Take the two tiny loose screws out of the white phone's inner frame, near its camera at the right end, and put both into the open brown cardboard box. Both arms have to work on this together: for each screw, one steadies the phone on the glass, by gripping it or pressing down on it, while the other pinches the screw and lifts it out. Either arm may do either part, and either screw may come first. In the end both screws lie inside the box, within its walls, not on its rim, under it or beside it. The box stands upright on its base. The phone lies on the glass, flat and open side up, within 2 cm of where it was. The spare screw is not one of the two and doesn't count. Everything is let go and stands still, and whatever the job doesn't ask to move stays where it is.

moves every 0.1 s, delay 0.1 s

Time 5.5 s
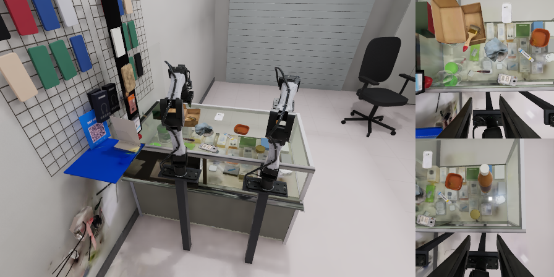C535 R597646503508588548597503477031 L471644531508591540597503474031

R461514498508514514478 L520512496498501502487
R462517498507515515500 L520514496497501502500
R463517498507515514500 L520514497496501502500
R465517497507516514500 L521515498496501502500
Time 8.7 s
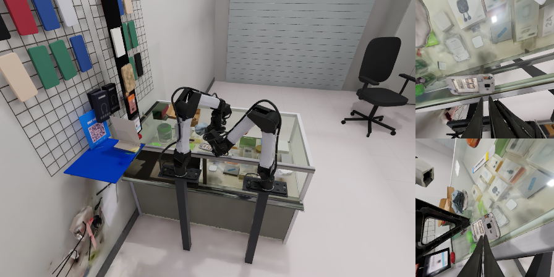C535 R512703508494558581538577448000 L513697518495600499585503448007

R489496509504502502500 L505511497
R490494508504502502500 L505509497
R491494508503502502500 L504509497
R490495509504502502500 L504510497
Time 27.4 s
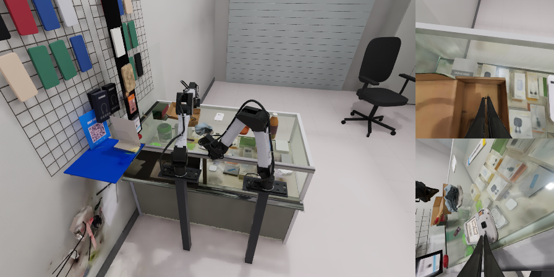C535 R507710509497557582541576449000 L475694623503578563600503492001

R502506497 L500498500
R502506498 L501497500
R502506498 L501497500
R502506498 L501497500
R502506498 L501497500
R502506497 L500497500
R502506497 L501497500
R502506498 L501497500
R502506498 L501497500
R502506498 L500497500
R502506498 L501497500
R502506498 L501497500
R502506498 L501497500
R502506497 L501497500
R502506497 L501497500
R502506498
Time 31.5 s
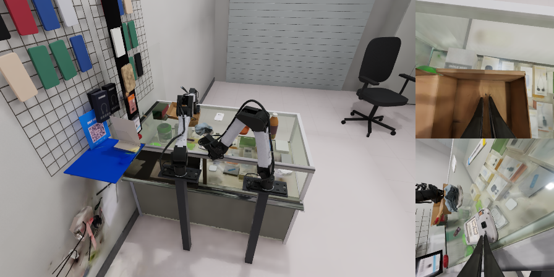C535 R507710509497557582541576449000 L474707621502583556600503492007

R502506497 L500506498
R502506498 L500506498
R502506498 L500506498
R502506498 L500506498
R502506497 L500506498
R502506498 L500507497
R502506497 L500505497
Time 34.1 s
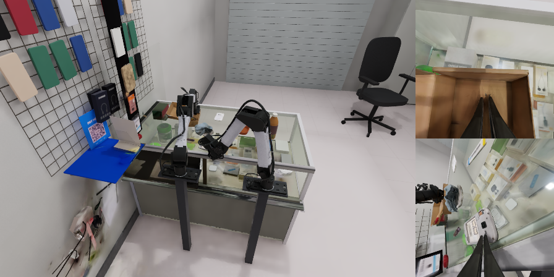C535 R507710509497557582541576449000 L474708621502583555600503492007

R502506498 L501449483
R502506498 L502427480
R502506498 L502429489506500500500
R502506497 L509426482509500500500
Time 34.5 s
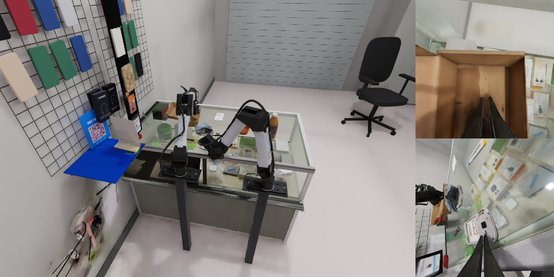C535 R507710509497557582541576449000 L474703615502587549600503492007

R502506497 L514433468507500500500
R502506498 L518447459503502500500
R502506498 L524454461502504501500
R502506498 L524464461499505502500
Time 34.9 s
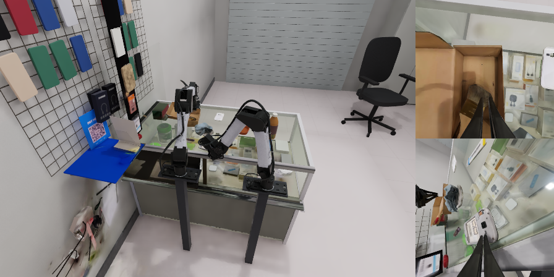C535 R507710509497557582541576449000 L477691605503587549599502490007

R502506498 L522474459497506502500
R502506497 L520476460497506503500
R502506497 L519475460497507503500
R502506498 L520474460497508503500
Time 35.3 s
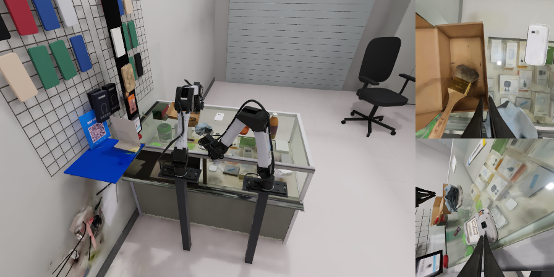C535 R507710509497557582541576449000 L483690591505591540599503483007

R502506498 L521474460497508503500
R502506498 L521476461497508503500
R502506497 L521477461497508503500
R502506497 L520478460497508503500
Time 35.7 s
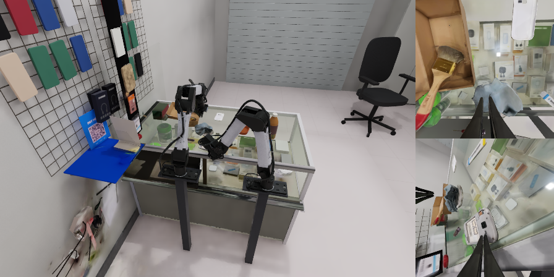C535 R507710509497557582541576449000 L490688577505595530597503474007

R502506498 L519479460497508503500
R502506498 L513479474501506502500
R502506497 L512480474500506502500
R502506498 L513481468498506503500
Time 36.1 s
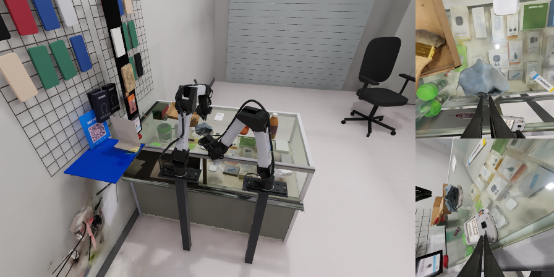C535 R507710509497557582541576449000 L496688567505597522594503467007

R502506498 L517482461497507503500
R502506498 L520481460497508502500
R502506497 L519481459497507502500
R502506497 L519482460497507502500
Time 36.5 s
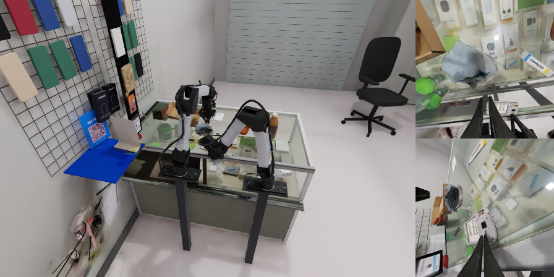C535 R507710509497557582541576449000 L501687553503599512591503458007

R502506498 L519484459496506501500
R502506498 L519484459496506501500
R502506497 L519485459496505501500
R502506497 L519488459498503500500
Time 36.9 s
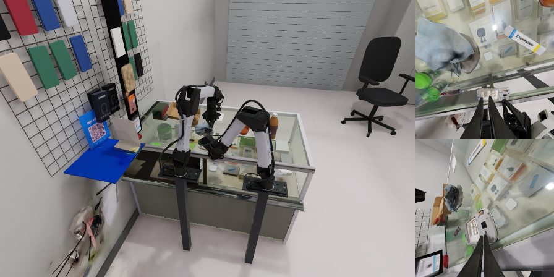C535 R507710509497557582541576449000 L507687542499600503587502450007

R502506498 L519491459500502499500
R502506498 L518493458500500498500
R502506497 L515503464
R502506497 L513513471502497497500
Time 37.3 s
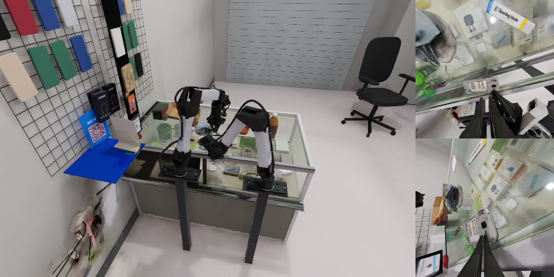C535 R507710509497557582541576449000 L513688527496600498583502444007

R502506497 L510519476503496497500
R502506498 L507509483502497498500
R502506498 L504506490503497498500
R502506498 L504506497504497497500
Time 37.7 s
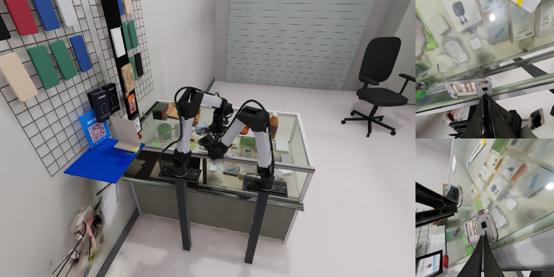C535 R507710509497557582541576449000 L515697520495600497583502444007

R502506497 L502509497503498497500
R502506497 L502505497503498498500
R502506498 L502503497503499498500
R502506498 L503503498502499498500
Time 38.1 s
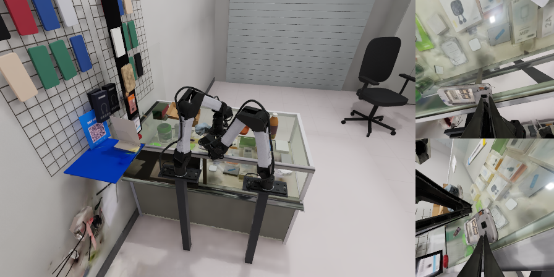C535 R507710509497557582541576449000 L516702519497600498584502446007

R502506497 L502502498
R502506498 L503502499
R502506498 L502501498
R502506498 L502502498
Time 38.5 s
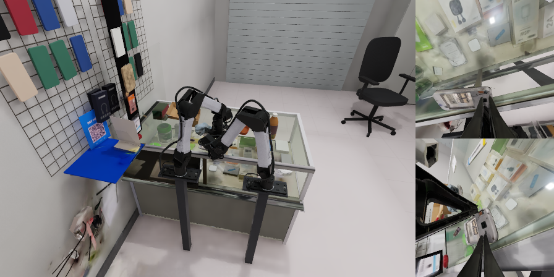C535 R507710509497557582541576449000 L515705519498600499584502446007

R502506497 L502504498
R502506497 L503503499
R502506498 L502501498
R502506497 L502499498
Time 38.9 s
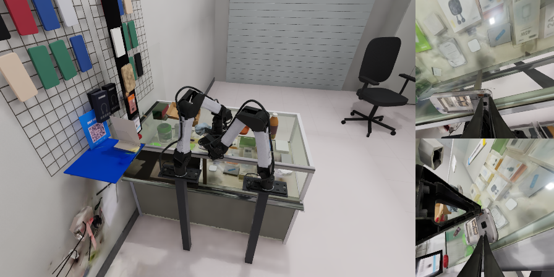C535 R507710509497557582541576449000 L515706519498600499584501446007

R502506498 L503498499
R502506498 L503497499
R502506497 L503497499
R502506497 L503497499
R502506498 L503497499
R502506498 L503497499
R502506497 L503497499
R502506497 L502497500
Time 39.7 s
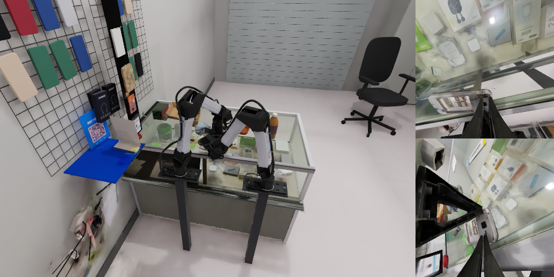C535 R507710509497557582541576449000 L515707519498600499584502446007

R502506498 L502498500
R502506498 L501498500
R502506497 L501498500
R502506497 L500498500
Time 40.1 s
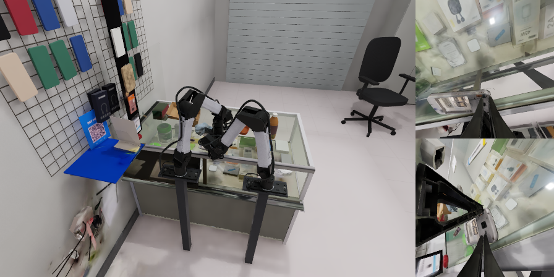C535 R507710509497557582541576449000 L516707519498600499584501446007

R502506498 L500497500
R502506497 L500497500
R502506497 L501497501
R502506498 L501497501
R502506498 L501497501
R502506497 L501497501
R502506497 L501497500
R502506498 L501497501
R502506498 L501498501
R502506497 L500498501
R502506497 L500498501
R502506498 L500500500
R502506498 L500503498
R502506497 L499504498500500501500
R502506497 L499503497
R502506498 L499503499
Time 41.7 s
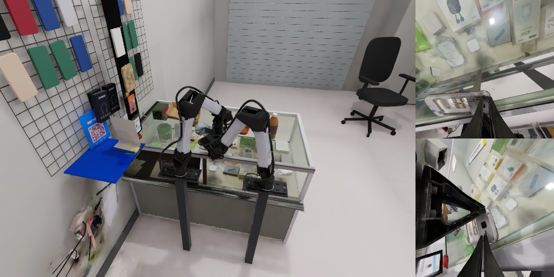C535 R507710509497557582541576449000 L516707518498600500584501446007

R502506498 L498504499499500501500
R502506497 L498505499
R502506497 L498505499498500502500
R502506497 L497506499498500502500
R502506498 L497507499498500502500
R502506498 L497507499498500502500
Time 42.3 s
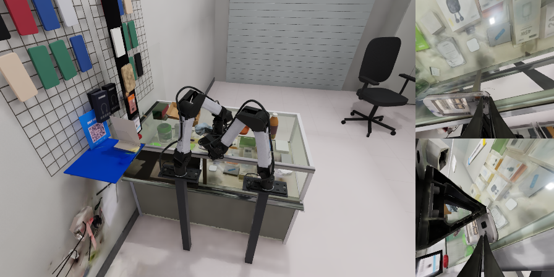C535 R507710509497557582541576449000 L516708518498600499584501446007

R502506497 L497507498498500503500
R502506497 L497508498498500503500
R502506497 L497509498497500503500
R502506498 L500500500500500500500
R502506498
R502506498
R502505498
R502505497 L500501500500500500495
R502506498 L500501500500500500495
R502506498
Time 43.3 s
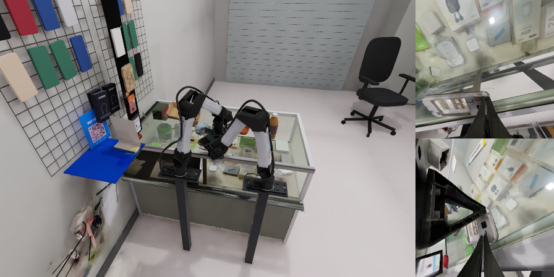C535 R507710509497557582541576449000 L516708518498600499584501446001

R502506497
R502506497
R502506498
R502506498
R502506497
R502506497
R502506497
R502506498
R502506498
R502506497
R502505497 L501495501501500499500
R502506497 L502489502503500497500
R502506498 L504478504506500494500
R502506498 L506468506508500492500
R502506497 L507462507510500490500
R502506497 L506463507510500491500
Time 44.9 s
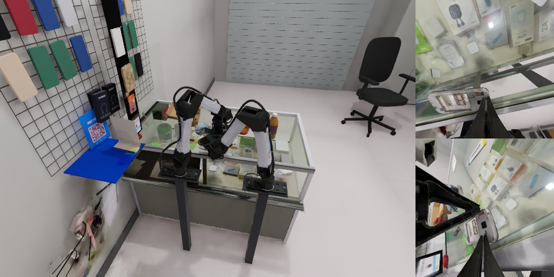C535 R507710509497557582541576449000 L517704518502600504584500446001

R502506497 L504473505507500494500
R502506498 L502484503504500496500
R502506498 L502490502502500498500
R502506497 L502491501
